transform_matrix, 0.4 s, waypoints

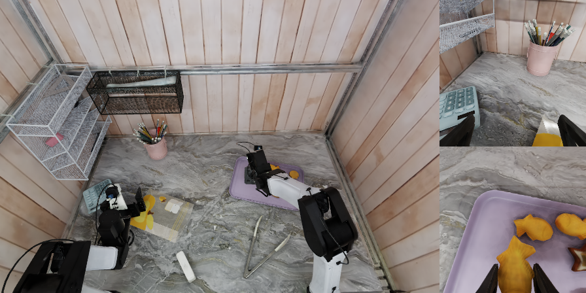R 475 -168 63, 63 1 -77, -3 -100 -3, 38. L 370 328 115, 97 15 -19, 16 -99 5, 93. Camera -61 -26 894, 64 0 -77, -2 -100 -2
right matrix: 0.774 -0.034 0.632 0.475 -0.048 -0.999 0.005 -0.168 0.631 -0.034 -0.775 0.063; gripper: 0.038
left matrix: 0.177 0.156 0.972 0.370 0.073 -0.987 0.145 0.328 0.982 0.046 -0.186 0.115; gripper: 0.093

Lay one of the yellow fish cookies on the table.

right matrix: 0.749 -0.039 0.661 0.479 -0.061 -0.998 0.009 -0.168 0.660 -0.047 -0.750 0.074; gripper: 0.034
left matrix: 0.176 0.156 0.972 0.370 0.073 -0.987 0.145 0.328 0.982 0.046 -0.185 0.115
